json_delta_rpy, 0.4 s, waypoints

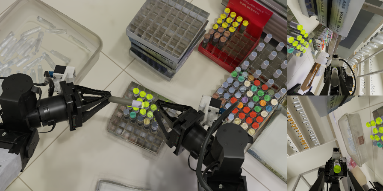R 292 -39 211, 51 84 -19, -35 0 -94, 35. L 294 84 206, 52 -83 -20, 36 0 93, 13. Camera 52 -58 970, 33 7 -94, 22 -98 0

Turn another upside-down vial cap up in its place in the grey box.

{"right": {"position": {"x": 0.9, "y": -0.3, "z": -0.8}, "rotation": {"roll": -0.1, "pitch": 0.1, "yaw": -0.3}, "grip": 0.39}, "left": {"position": {"x": -1.5, "y": -1.5, "z": 4.3}, "rotation": {"roll": -0.3, "pitch": -0.5, "yaw": -1.1}, "grip": 0.00}}
